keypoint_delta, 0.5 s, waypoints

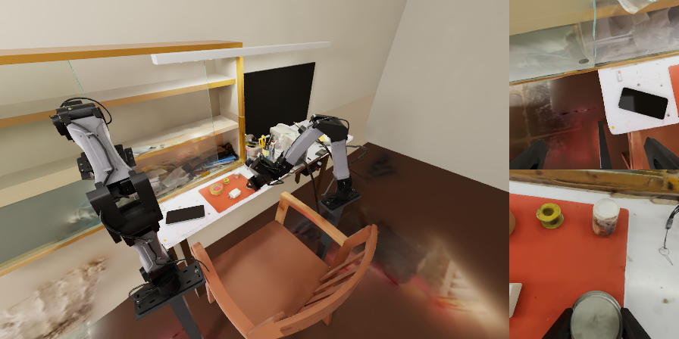R -16 664 807, -55 67 50, 65 -3 76, 44. L -446 383 520, -25 88 41, 86 0 51, 90. Camera 689, 0 58 81, 100 0 0

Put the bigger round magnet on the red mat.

R491500498504495510491498493 L500500500504500503496500499
